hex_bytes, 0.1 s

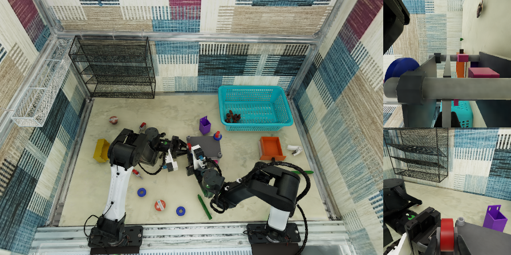R 8 816 457, -39 0 92, 92 -1 39, 20. L 10 901 506, 99 0 -17, 1 100 1, 6. Camera 982, 1 82 57, 100 -1 0

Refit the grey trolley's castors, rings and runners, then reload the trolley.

800800800800800800FFF8008058008068017F6FFF
